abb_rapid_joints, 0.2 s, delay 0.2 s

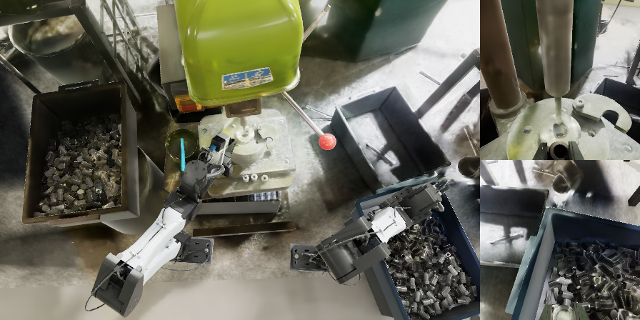R joints -55 75 30 1 1 0, 190 -511 74, 39 -60 -70, -83 -55 1, 16. L joints -26 50 21 20 2 0, 294 76 212, 86 -48 -18, -48 -88 1, 17. Camera -102 -1 1170, 34 5 -94, 7 -100 -3
T_ROB_R: MoveAbsJ [-55.2,74.6,29.6,0.6,1.2,0.3], vmax, fine, tool0;
T_ROB_R: g_MoveTo 16.3;
T_ROB_L: MoveAbsJ [-26.4,50.3,20.5,19.5,2.4,0.0], vmax, fine, tool0;
T_ROB_L: g_MoveTo 17.5;

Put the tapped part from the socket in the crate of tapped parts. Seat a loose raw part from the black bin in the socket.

T_ROB_R: MoveAbsJ [-62.8,86.1,33.4,3.8,-0.2,0.2], vmax, fine, tool0;
T_ROB_R: g_MoveTo 0.0;
T_ROB_L: MoveAbsJ [-26.5,51.6,18.9,20.3,2.4,0.1], vmax, fine, tool0;
T_ROB_L: g_MoveTo 0.0;
